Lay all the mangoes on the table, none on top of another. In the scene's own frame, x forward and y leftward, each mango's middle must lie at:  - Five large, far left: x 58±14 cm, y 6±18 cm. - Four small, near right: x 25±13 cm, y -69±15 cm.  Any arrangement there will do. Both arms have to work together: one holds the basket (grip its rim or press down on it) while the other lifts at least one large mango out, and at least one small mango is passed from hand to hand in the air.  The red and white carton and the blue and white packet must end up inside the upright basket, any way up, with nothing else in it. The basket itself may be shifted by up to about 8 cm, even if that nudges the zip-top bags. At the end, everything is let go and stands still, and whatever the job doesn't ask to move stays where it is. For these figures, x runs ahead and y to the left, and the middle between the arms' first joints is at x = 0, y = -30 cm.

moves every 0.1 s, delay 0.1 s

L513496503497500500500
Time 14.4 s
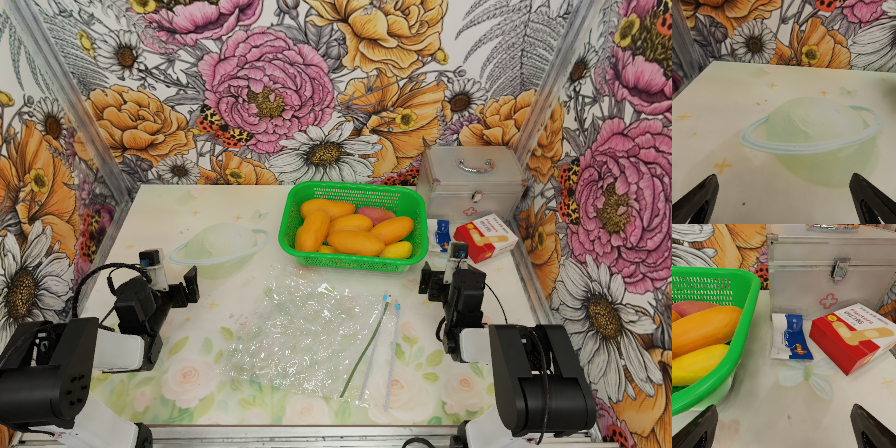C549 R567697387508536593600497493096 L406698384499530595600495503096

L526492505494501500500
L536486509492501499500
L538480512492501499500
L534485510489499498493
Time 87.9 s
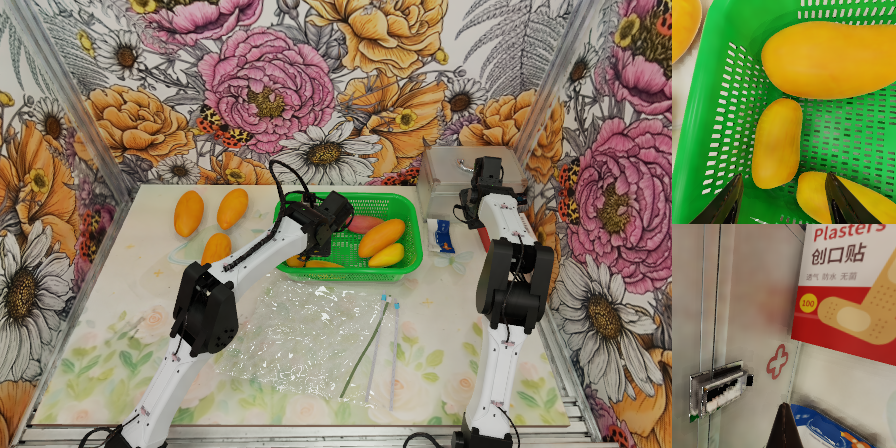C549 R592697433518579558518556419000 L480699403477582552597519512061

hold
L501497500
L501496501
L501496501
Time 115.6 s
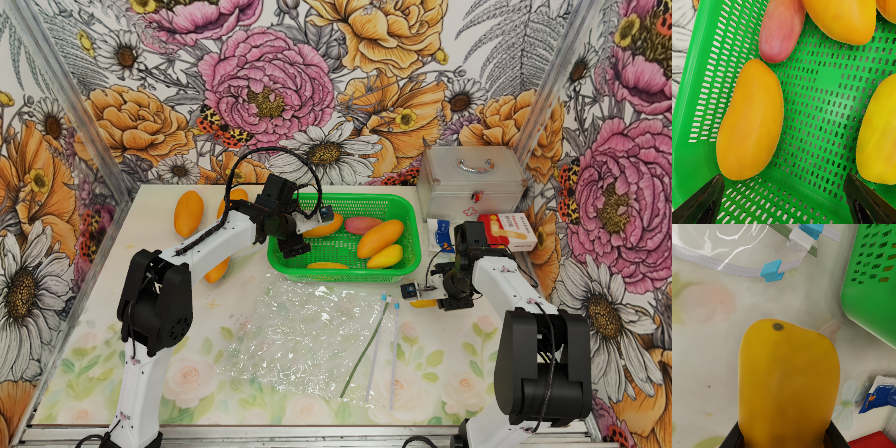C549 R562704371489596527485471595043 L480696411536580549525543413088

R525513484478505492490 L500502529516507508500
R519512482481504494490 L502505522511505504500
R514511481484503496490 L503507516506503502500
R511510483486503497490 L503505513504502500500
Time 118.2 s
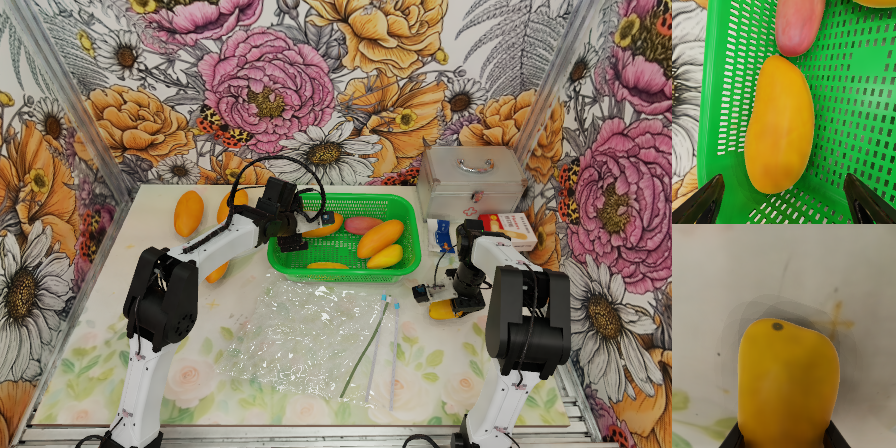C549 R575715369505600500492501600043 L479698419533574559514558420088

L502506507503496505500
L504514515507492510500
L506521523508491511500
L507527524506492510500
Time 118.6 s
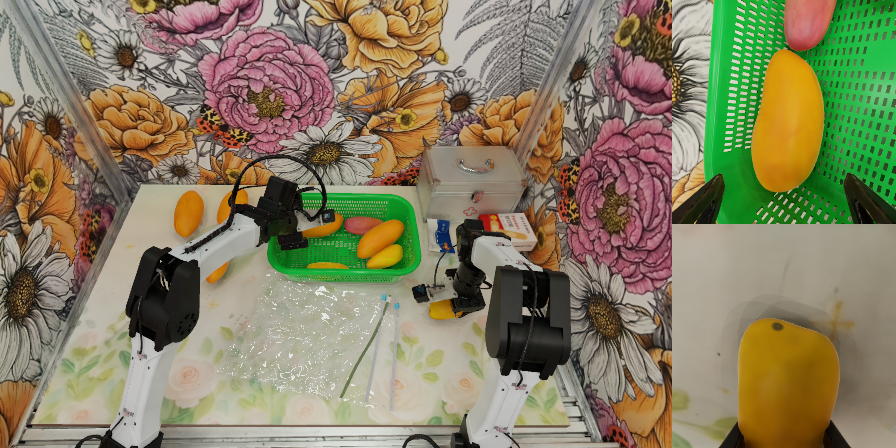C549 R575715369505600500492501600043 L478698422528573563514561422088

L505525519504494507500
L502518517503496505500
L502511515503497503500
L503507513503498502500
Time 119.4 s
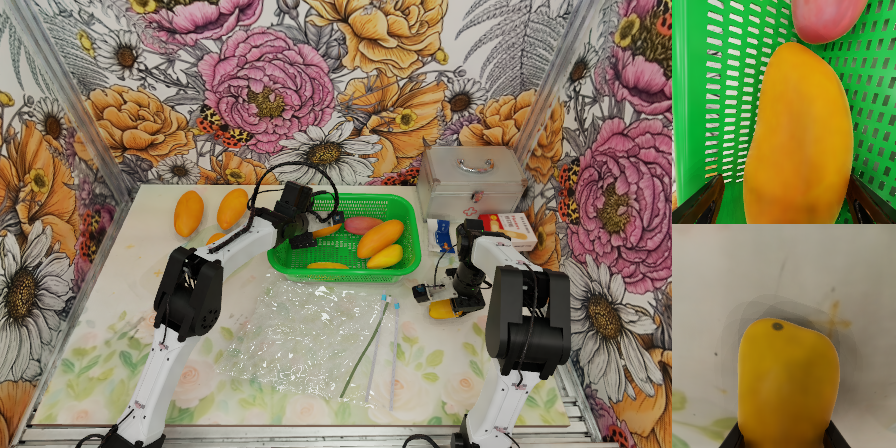C549 R575715369505600501492500600043 L482707430521572566514565425088

L502512505501499502488
L502512504501499502488
L503512504501499502494
L503510504
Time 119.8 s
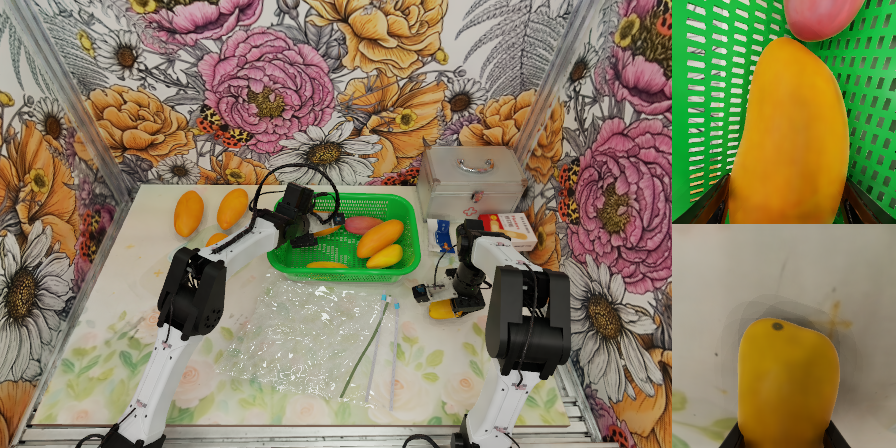C549 R575715369505600500492500600043 L482709431521572566514565425076

L502507504
L501507503
L501506503
L501506503
L501506503
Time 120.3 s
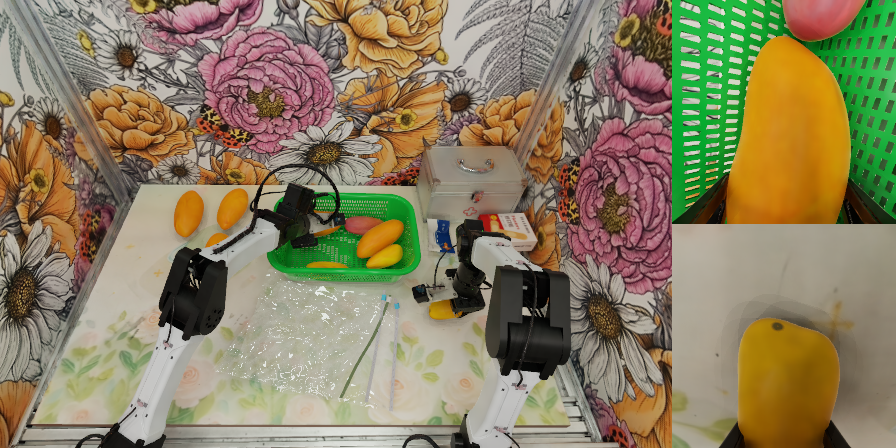C549 R575715369505600500492500600043 L482710431521572566514565425076

L500506503
L500504502
L500503500
L501502499
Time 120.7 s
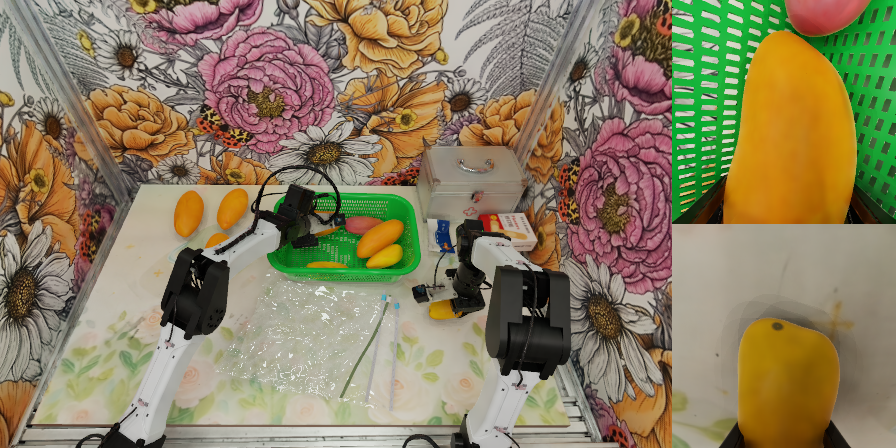C549 R575715369505600500492500600043 L482711432519571567514566426076

L501502499
L501501499
L501501499
hold
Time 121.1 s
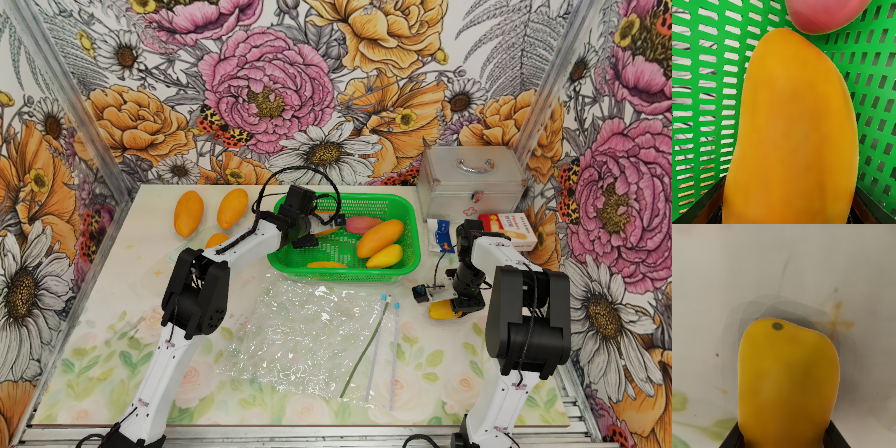C549 R575715369505600500492500600043 L482711432519571568514566426076

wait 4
L500500499499501500460
L500500499499500500460
L500500498499500500460
L500500498500500500460
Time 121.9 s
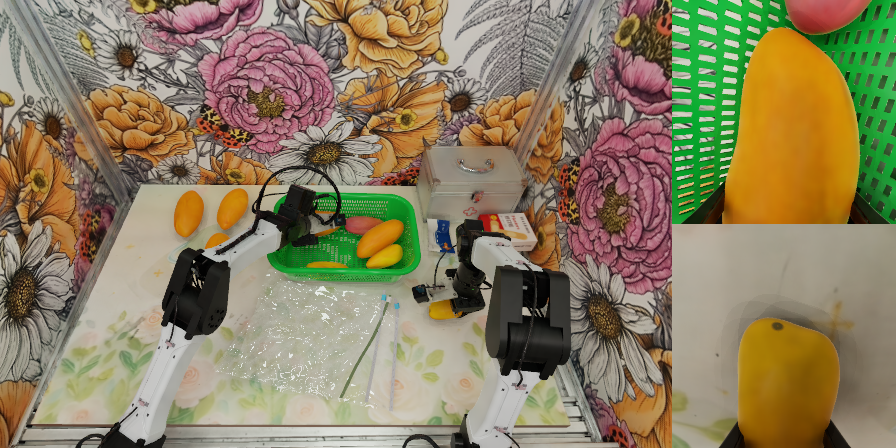C549 R575715369505600500492500600043 L482711432518571567514566426068

L499494497500500500460
L499488496
L498474493
L496459490
L496457490
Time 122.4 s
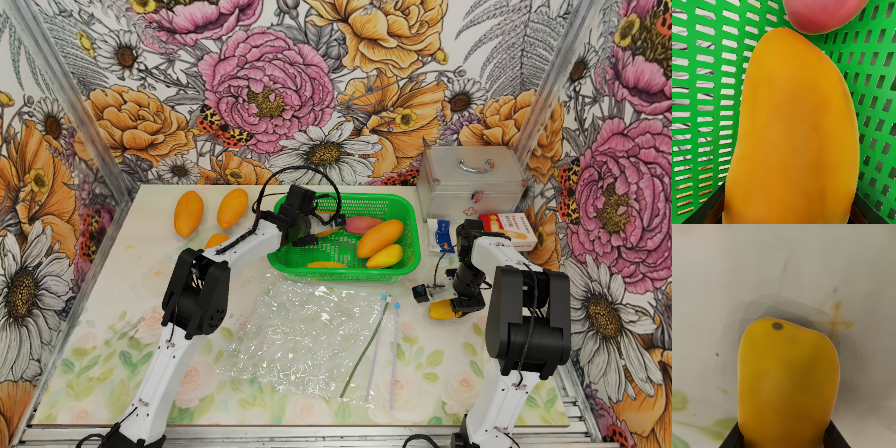C549 R575715369505600500492500600043 L482711431518573566514565425068

L495444491502499499490
L495432493505498498490
L494427494507498497490
L492421495509496496490
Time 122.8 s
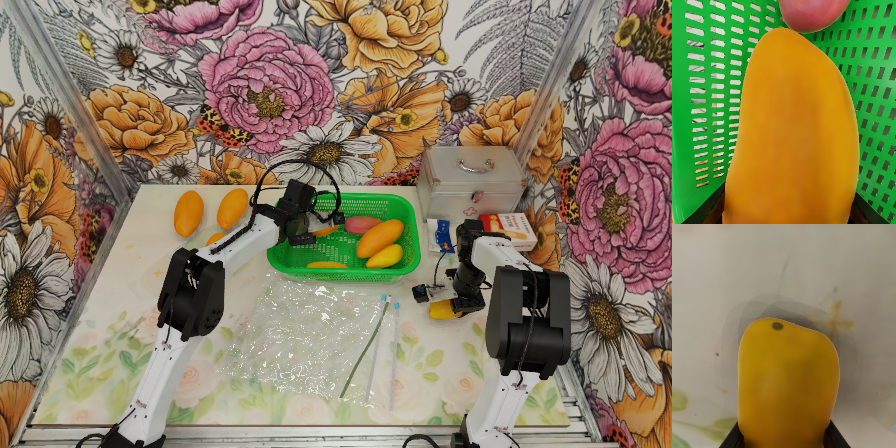C549 R575715369505600500492500600043 L480705428517575564512563423068

L489420495509495496490
L488426495509494496490
L481429496511491496490
L475432497513489495490
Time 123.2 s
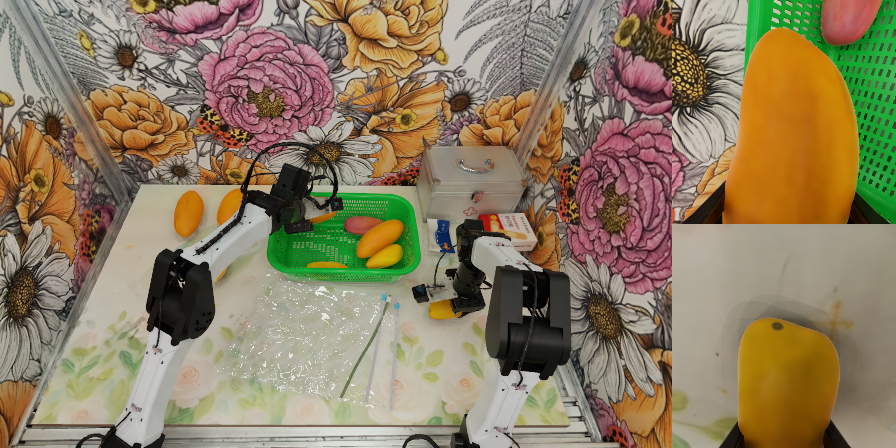C549 R575715369506600500492500600043 L479690427516572568515566426068

L476442498513489495490
L468451501514486494490
L462459505516483492490
L452465506515479491490
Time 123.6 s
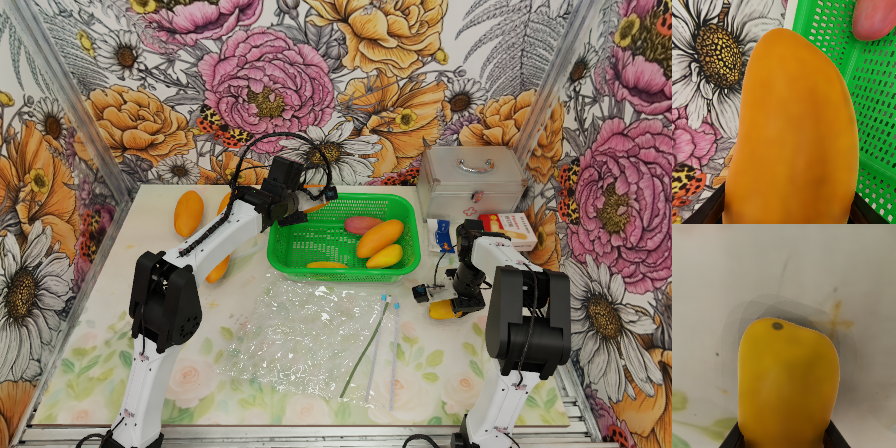C549 R575715369506600500492500600043 L473680425510566574522572434067

L447464508516477490490
L446462508516476489490
L447462506515477489490
R500500500499500500523 L448465504514477489490
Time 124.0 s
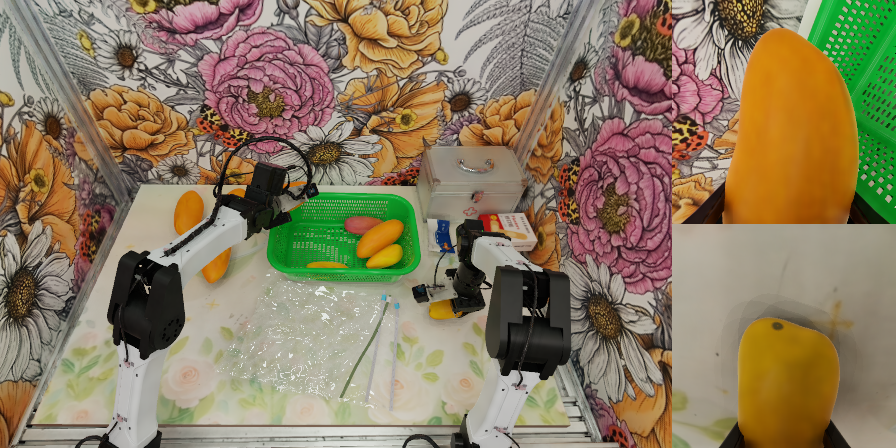C549 R575715369506600500492500600043 L460680426499562579535574442067

R500499500499500500523 L448468503513477490490
R500499500500500500521 L447473501512477490490
R500500500 L447475500511477490490
R498485501500500501500 L450476499511478491490
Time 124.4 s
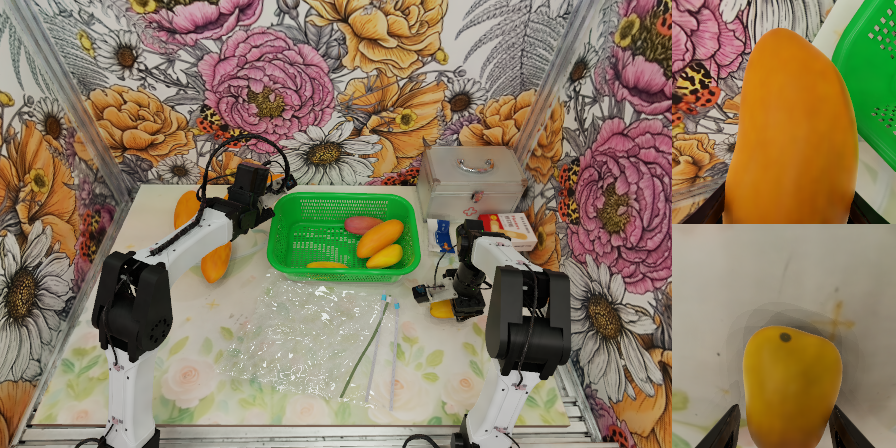C549 R575715369506600500492500600065 L445680426485558580551574455067

R496470501500500502500 L454476499511480491490
R495461502 L461475498511483493490
R490455504501501505500 L462476498511484493490
R485456501499501508500 L461476498511484493490
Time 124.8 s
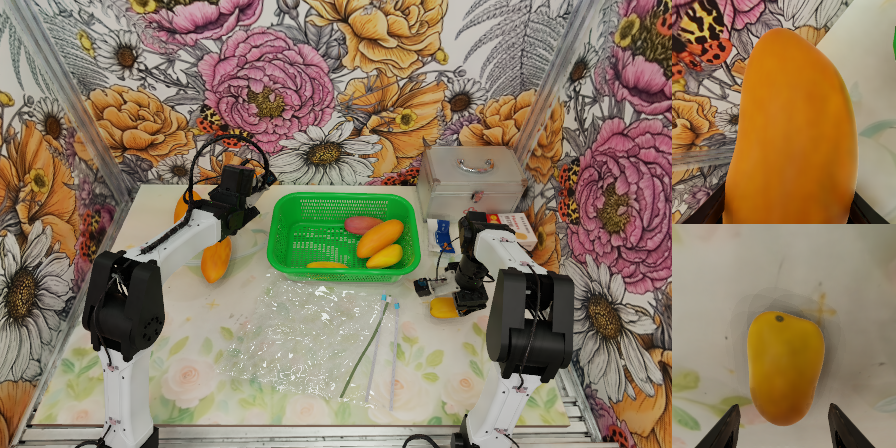C549 R575707370505600501492499600065 L435681426476558578559573465067

R482462499497501509500 L462476498510485493490
R475464499496501512500 L457477498510484493490
R469466500496501515500 L454478498510483493490
R463470504496501518500 L450481498508483493490
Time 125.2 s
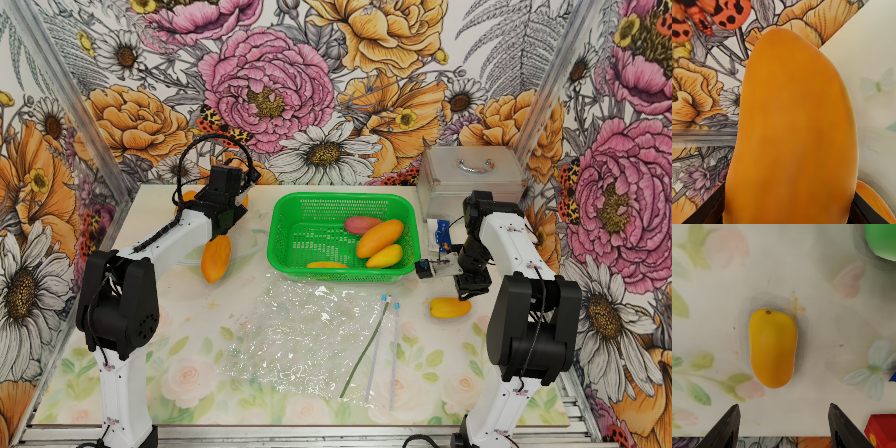C549 R570692372498600503493497600065 L424682427468557576566570475067

R460476506495501519500 L448482498508483493490
R458486510495500520500 L448484499506485493490
R456492513495500520500 L450487499504486493490
R456495518497499519500 L452489500502487492490
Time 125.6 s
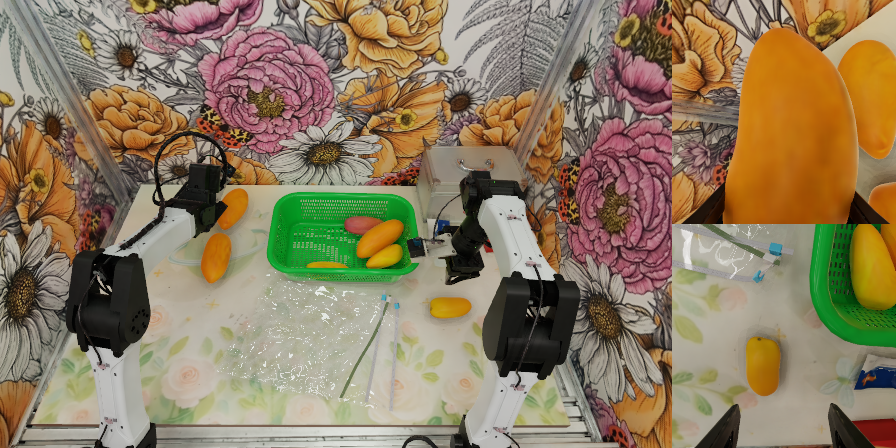C549 R562684376484599504493495600065 L411683427461558572572568485067

R456495522499499518500 L455490503501489491490
R457497525501498517500 L457496505499491491490
R458499527502498517500 L457505505495492491490
R459502529503498516500 L458512504492494490490
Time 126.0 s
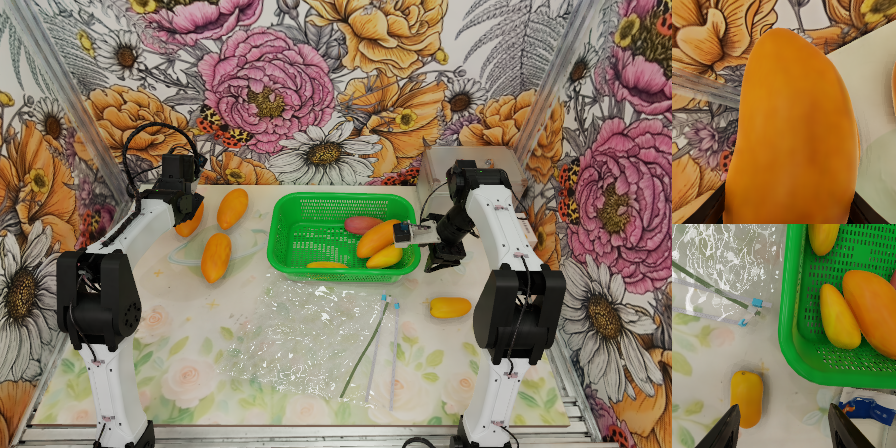C549 R549681383469595505491491599065 L395681429457561566578562493067

R459503532505498515500 L459513503491495490490
R458504535506497515500 L460515502490495490490
R457504536506497515500 L462516501490496490490
R457507536505497515500 L465521501490496490490
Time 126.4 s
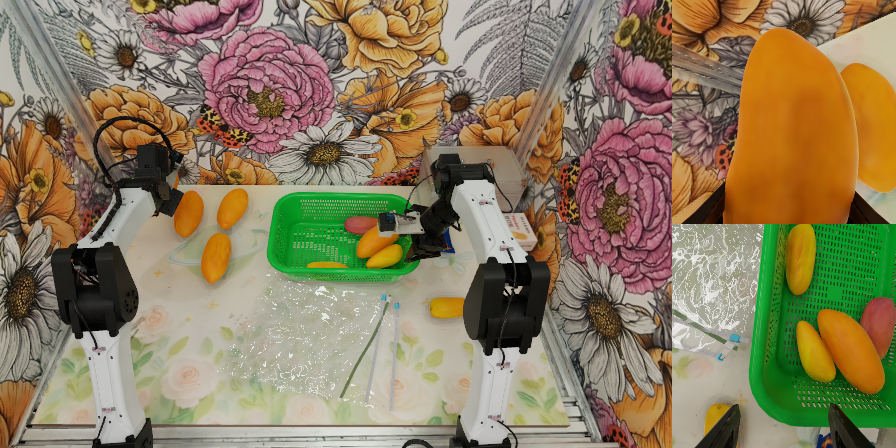C549 R540681389460591508489486599065 L383684431459569559583555493067

R457509534504497515500 L468527499490496491490
R456514529500498515500 L472532498490496492490
R455517526498498515500 L475535497491497493490
R456523517492498514500 L480537497493497494490
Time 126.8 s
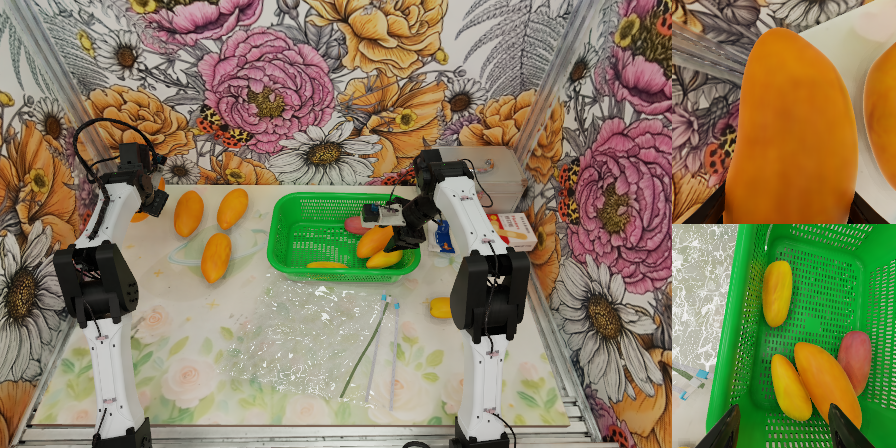C549 R528683397451587509488483598065 L372693433462577550587549492067

R458528509488498513500 L483538498495498495490
R470522505489498510500 L489523499498498496490
R474523500489499509500 L492517501
R476521498490499507500 L493512502
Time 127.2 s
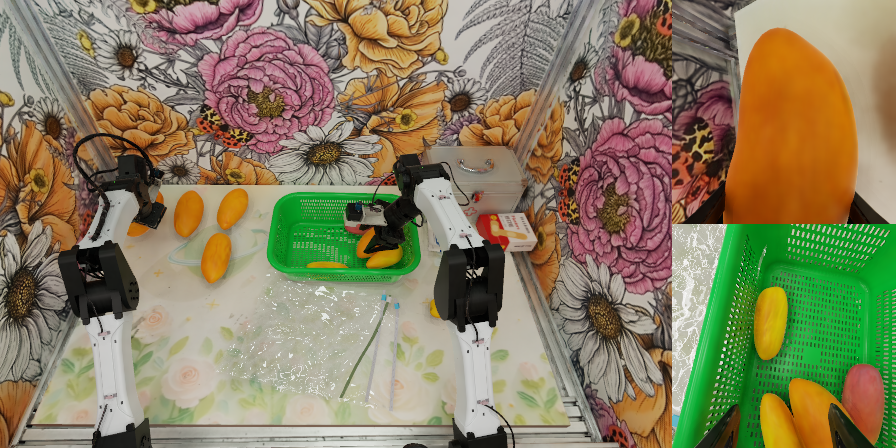C549 R518690400444583501487490599065 L368705431465583543589543489067

R476522498491500507500 L493513503
R479520499492499506500 L493512501
R481519500494500506500 L493507502
R484518502496500505500 L493504502
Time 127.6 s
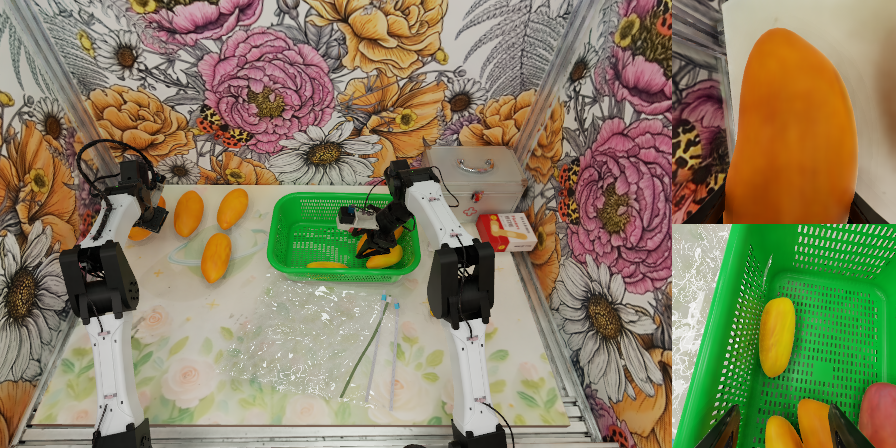C549 R514694399442581496486495599065 L368709432465583543590543489067

R485518502496500505500 L493505501501498500490
R485519501496500504500 L493506500
R485521500496500504500 L493507500
R485523500495500504500 L493504500
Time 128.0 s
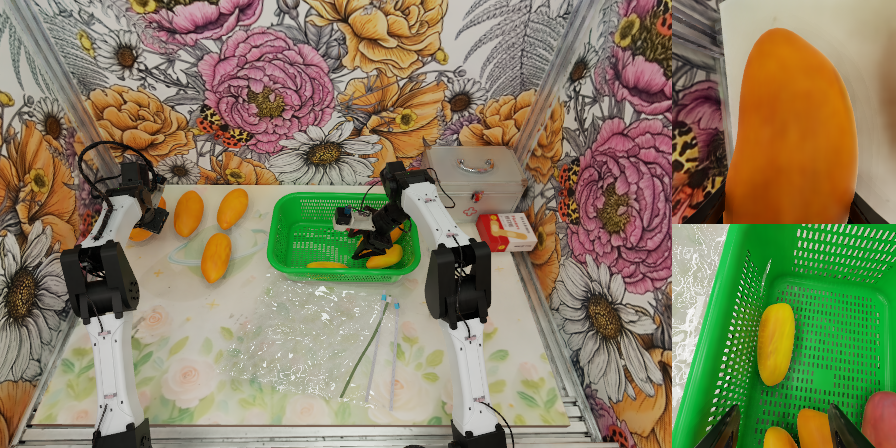C549 R511695399441581496486495599065 L368711432465583543590543489067

R486522500496500504500 L493501501
R486520502496500504500 L493499501503498500490
R489518501496500504500 L493499501503498500490
R490515502497500504500 L494499500
